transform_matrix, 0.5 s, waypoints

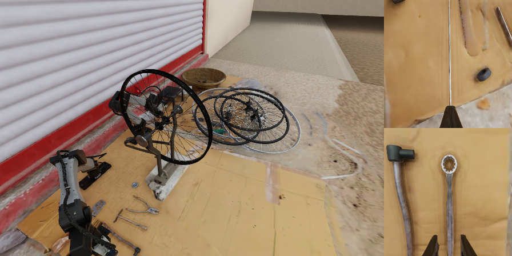R 407 -461 58, 24 3 -97, 0 -100 -3, 26. L 35 453 47, 22 55 -81, 94 -35 2, 1. Camera 837 -520 887, -37 70 -61, 88 47 0
right matrix: 0.972 -0.003 0.236 0.407 -0.011 -1.000 0.030 -0.461 0.236 -0.031 -0.971 0.058; gripper: 0.026
left matrix: 0.267 0.938 0.221 0.035 0.762 -0.346 0.548 0.453 0.590 0.023 -0.807 0.047; gripper: 0.001

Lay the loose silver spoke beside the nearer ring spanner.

right matrix: 0.963 -0.003 0.269 0.410 -0.005 -1.000 0.008 -0.461 0.269 -0.010 -0.963 0.079
left matrix: 0.276 0.934 0.225 0.038 0.724 -0.356 0.591 0.464 0.632 0.000 -0.775 0.060; gripper: 0.000
